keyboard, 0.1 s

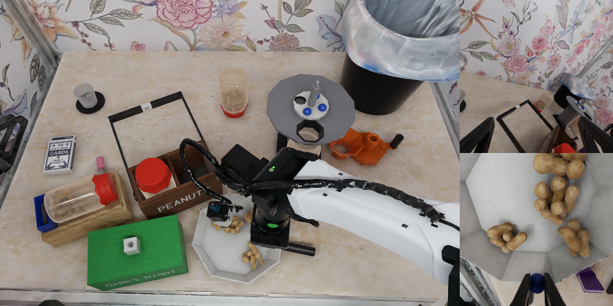R 60 639 194, -1 100 0, 16 0 99, 17. L -385 449 330, 53 -7 85, 69 -55 -48, 92. Camera 710, -2 86 51, 100 2 0

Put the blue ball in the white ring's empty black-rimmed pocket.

R> a2 r7 w7 i1 e3 j1 x2 L> x1
